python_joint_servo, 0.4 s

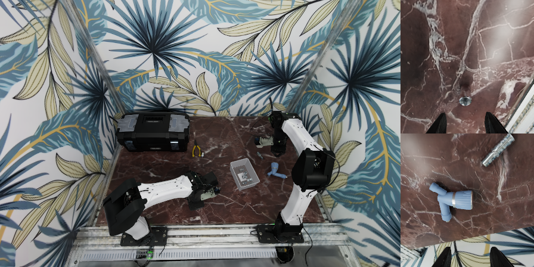R joints -1 112 100 -82 15 -70, 355 -357 142, -9 -25 -96, 94 -35 0, 38. L joints -60 91 56 -55 -1 15, 132 79 61, 0 -1 -100, -97 -25 0, 39. Camera -91 64 896, 61 -2 -79, -2 -100 1
right.servo_j([-0.024, 1.950, 1.750, -1.428, 0.254, -1.230])
right.gripper.move(0.038)
left.servo_j([-1.044, 1.582, 0.979, -0.951, -0.011, 0.259])
left.gripper.move(0.039)

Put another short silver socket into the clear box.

left.servo_j([-1.037, 1.617, 0.936, -0.882, -0.008, 0.266])
left.gripper.move(0.040)
